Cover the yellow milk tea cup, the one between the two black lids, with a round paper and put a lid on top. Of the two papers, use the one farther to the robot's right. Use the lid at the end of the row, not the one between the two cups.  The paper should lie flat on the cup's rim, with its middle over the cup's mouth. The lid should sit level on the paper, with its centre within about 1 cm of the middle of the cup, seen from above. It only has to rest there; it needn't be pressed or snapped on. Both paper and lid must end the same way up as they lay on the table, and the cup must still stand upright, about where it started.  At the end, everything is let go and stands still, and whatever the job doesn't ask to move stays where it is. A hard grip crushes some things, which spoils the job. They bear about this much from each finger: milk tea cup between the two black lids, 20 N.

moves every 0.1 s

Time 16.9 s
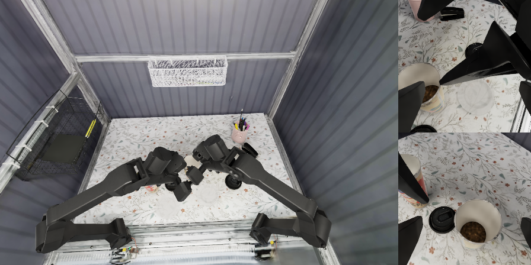C551 R491653341441564548562498579087 L488654326566566536549499413084

L492496497500499500500
L471488489500496499500
L445479479501492498500
L425480473502488499500
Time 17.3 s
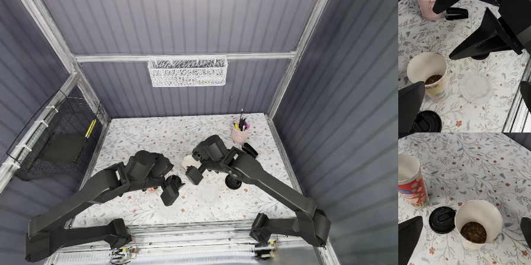C551 R491654342441565548562498578087 L474648320565564541555498416084

L421487472501488500500
L430495475501490499500
L453500482501493499500
L480501492500496500500
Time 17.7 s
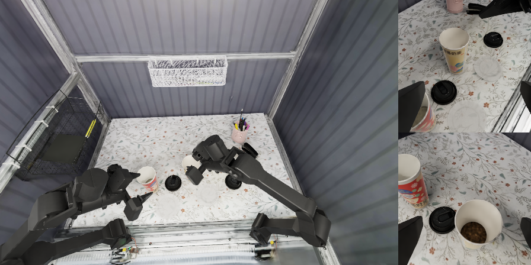C551 R491654342441565548562498578087 L450644311562560550564498423084

L494500499
hold
hold
hold
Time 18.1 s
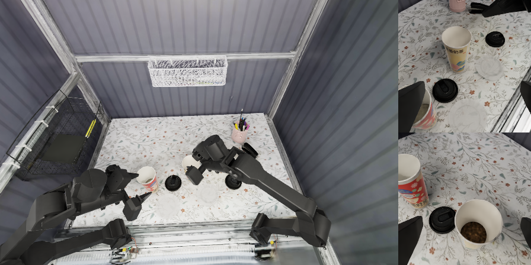C551 R491654342441565548562498578087 L450644311561561550565498424084

hold
R502509502499501498500
R506533506495501493500
R513563508491502488500
R523587507487503483500
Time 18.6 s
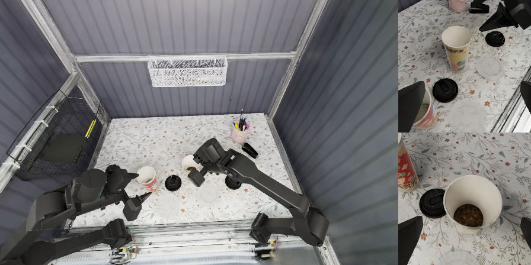C551 R495671344450575544564497577087 L450644311561561550565498424084

R533598501484503481500
R540596493483503482500
R542585484483503484500
R537565482486503488500
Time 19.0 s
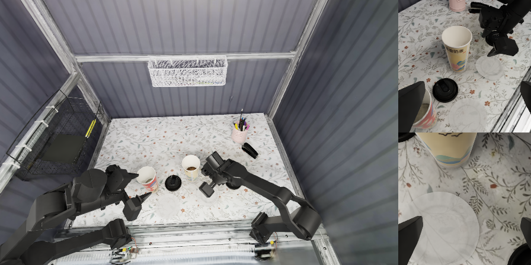C551 R511707340472592526567499574087 L449644311561561550565498424084

R524540486491502493500
R509516494497500497500
R501503499
hold
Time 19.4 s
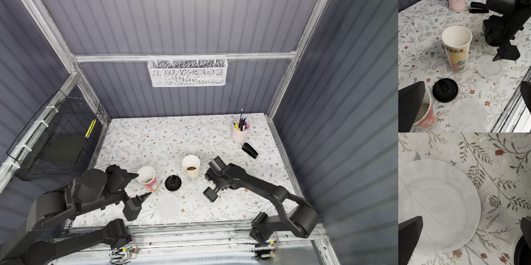C551 R515714337476595521567500574087 L449644311561561550565498424084

hold
hold
R499505501500500500460
R498508503500500500460
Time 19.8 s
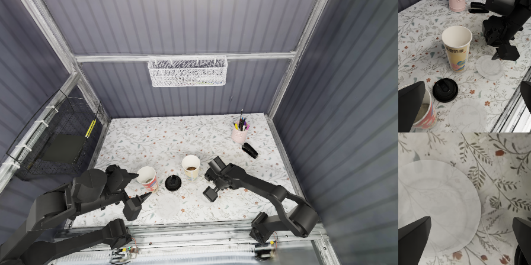C551 R515715337476595521567500574061 L449644311561561550565498424084

R498510504500500500461
R498508504500500500483
R499505502
R499505501
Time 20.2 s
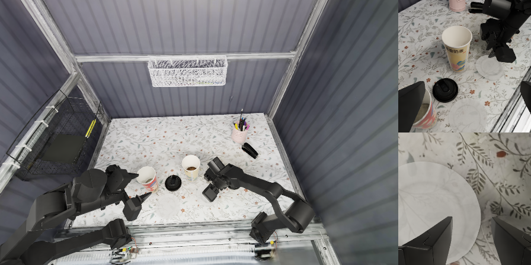C551 R514718339476595522567500574033 L449644311561561550565498424084

R500507500
R500508500
R500506501
R500506500
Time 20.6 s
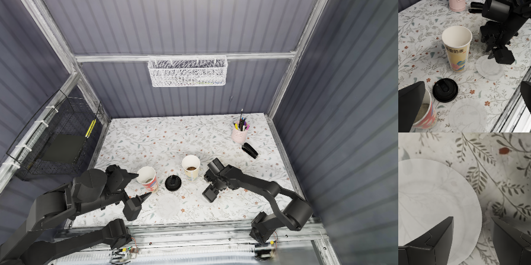C551 R514720339476595522567500574032 L449644311561561550565498424084

R500505500
R500505500
R500504500
R500502500500500500468
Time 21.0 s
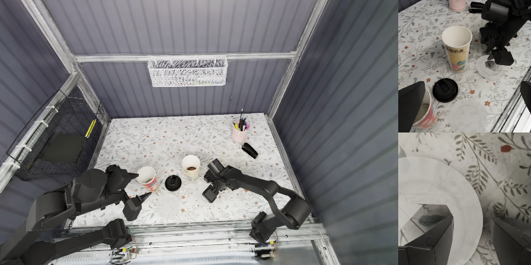C551 R514722339476595522567500574025 L449644311561561550565498424084

R500501500500500500468
R500500500500500500482
R500500500499500500493
R501500500499500500493
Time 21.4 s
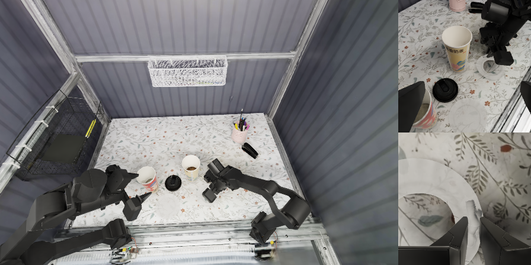C551 R514722339476595521567501574007 L449644311561561550565498424084

R500500500500500500493
R500494500
R500488500
R500487500
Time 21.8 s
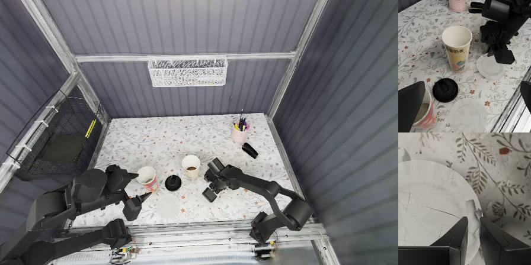C551 R514719339476595521567501574007 L449644311561561550565498424084

R500493501
R500498501
hold
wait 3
R498497499
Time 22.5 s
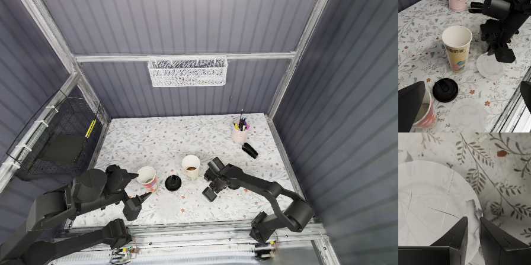C551 R514718339476595521567501574007 L449644311561561550565498424084

R494488497
R489476494
R485465490
R484456486
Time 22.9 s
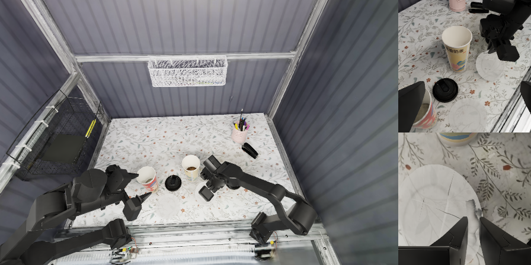C551 R510707336476595521567500574007 L449644311561561550565498424084

R486450481
R490447476
R495448473
R500453473
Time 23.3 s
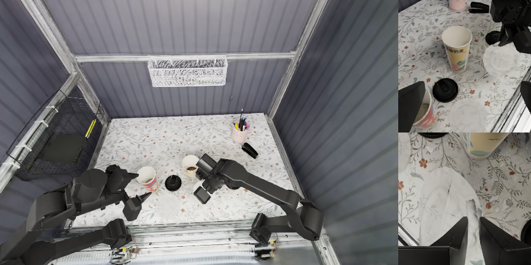C551 R506687327476595521567500574007 L449644311561561550565498424084

R504459476
R506469481
R504481488
R502493495
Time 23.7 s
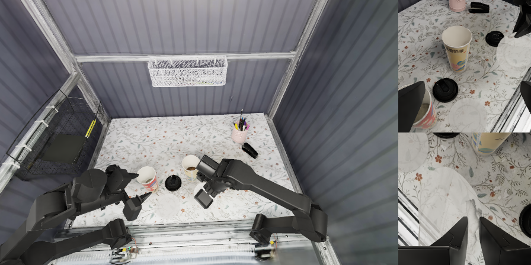C551 R507676320476595522567500574007 L449644311561561550565498424084

R501498499
hold
hold
hold
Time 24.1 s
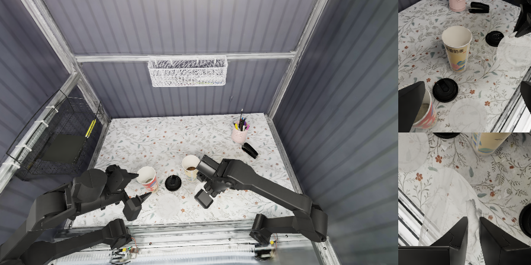C551 R507676320476595522567500574007 L449644311561561550565498424084

hold
R497498502
R487493507
R475487515
